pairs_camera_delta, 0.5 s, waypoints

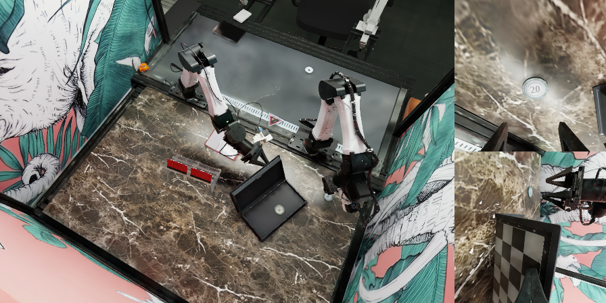R 151 50 1145, 78 61 10, 30 -24 -93, 0. L 403 139 1144, 0 42 91, -96 24 -12, 55. Camera 1150, -1 -45 -89

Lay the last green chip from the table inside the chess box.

R: position x=+0 y=+0 z=+0 rotation rx=+0.0 ry=+0.0 rz=-0.1 | L: position x=+3 y=+11 z=-1 rotation rx=-1.8 ry=+2.2 rz=+2.9 grip=+1
